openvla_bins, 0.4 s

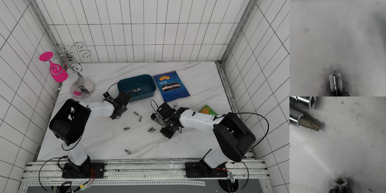R 120 198 945, -13 47 87, 60 -67 45, 10. L -170 79 1029, -18 4 98, 80 -57 17, 9. Camera 909, -1 -57 -82

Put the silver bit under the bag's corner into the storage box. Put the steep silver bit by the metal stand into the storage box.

128 128 128 128 128 128 0 128 128 128 128 127 126 0
